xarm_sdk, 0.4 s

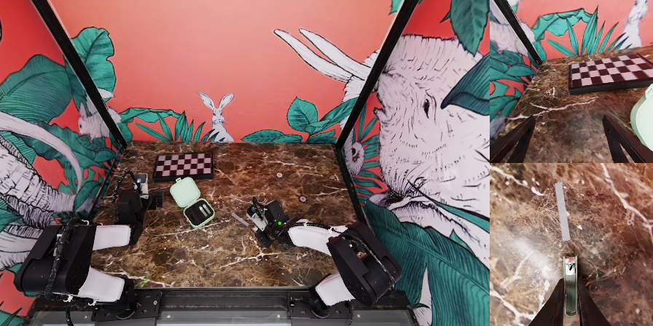R 241 -130 17, 31 32 -90, 72 -70 0, 17. L 384 324 107, 91 15 -38, 8 -98 -19, 91. Camera -105 -49 869, 64 -2 -77, -1 -100 2
right.set_servo_cartesian([241.0, -130.0, 16.6, -179.7, -26.3, 45.7])
right.set_gripper_position(157)
left.set_servo_cartesian([384.2, 324.2, 107.2, -153.1, -64.7, -20.2])
left.set_gripper_position(850)

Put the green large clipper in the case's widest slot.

right.set_servo_cartesian([240.7, -126.5, 40.8, -179.7, -26.1, 45.7])
right.set_gripper_position(113)
left.set_servo_cartesian([383.9, 335.0, 122.6, -158.2, -61.7, -14.0])
